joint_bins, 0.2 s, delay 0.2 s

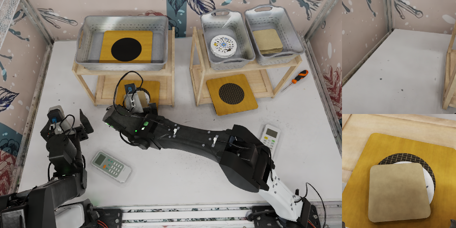R joints 64 135 109 -26 39 39, 352 167 83, 77 15 -62, 19 -98 -1, 91. L joints 10 74 4 58 -9 0, 312 389 109, 92 33 -21, 33 -94 -4, 93. Camera -23 50 808, 44 -1 -90, -2 -100 0

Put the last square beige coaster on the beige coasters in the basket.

128 128 127 128 128 128 253 128 128 128 128 128 128 255
